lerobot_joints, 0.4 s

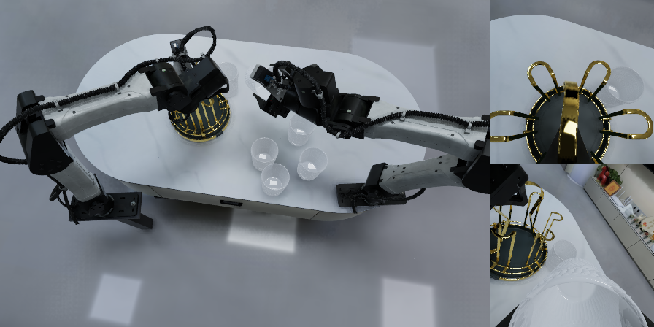R joints 61 69 50 -4 20 -23, 241 -88 251, 72 59 -37, 69 -55 48, 76. L joints -62 101 87 -56 -45 -63, 289 116 198, 74 11 -67, 17 -99 2, 7. Camera -196 -29 854, 35 0 -94, -4 -100 -2
{"right_j1.pos": 60.7, "right_j2.pos": 69.0, "right_j3.pos": 50.0, "right_j4.pos": -3.7, "right_j5.pos": 20.0, "right_j6.pos": -22.8, "right_grip.pos": 81, "left_j1.pos": -61.6, "left_j2.pos": 100.6, "left_j3.pos": 86.9, "left_j4.pos": -55.8, "left_j5.pos": -44.6, "left_j6.pos": -63.3, "left_grip.pos": 7}

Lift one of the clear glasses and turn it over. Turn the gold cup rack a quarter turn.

{"right_j1.pos": 63.7, "right_j2.pos": 66.4, "right_j3.pos": 51.0, "right_j4.pos": 6.4, "right_j5.pos": 22.4, "right_j6.pos": -30.3, "right_grip.pos": 38, "left_j1.pos": -61.5, "left_j2.pos": 102.2, "left_j3.pos": 88.3, "left_j4.pos": -62.2, "left_j5.pos": -42.6, "left_j6.pos": -68.7, "left_grip.pos": 48}
